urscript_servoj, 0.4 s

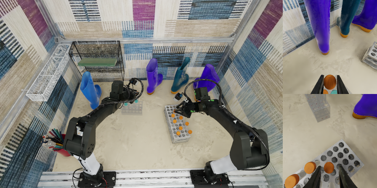R joints 7 86 62 -34 -34 -43, 348 -166 149, 35 61 -71, 86 -50 0, 31. L joints -18 98 69 0 23 14, 458 88 192, 64 -62 -46, -70 -71 -1, 20. Camera -114 60 889, 62 0 -78, -2 -100 -1
servoj([0.1251, 1.4955, 1.0798, -0.5969, -0.5955, -0.7469]) # right
rq_move(169) # right
servoj([-0.3198, 1.7139, 1.2045, 0.0049, 0.4059, 0.2362]) # left
rq_move(200) # left

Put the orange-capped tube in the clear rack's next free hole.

servoj([0.1365, 1.5035, 1.0502, -0.5408, -0.5962, -0.7350]) # right
rq_move(167) # right
servoj([-0.3174, 1.7676, 1.1200, 0.1305, 0.4061, 0.2434]) # left
rq_move(204) # left
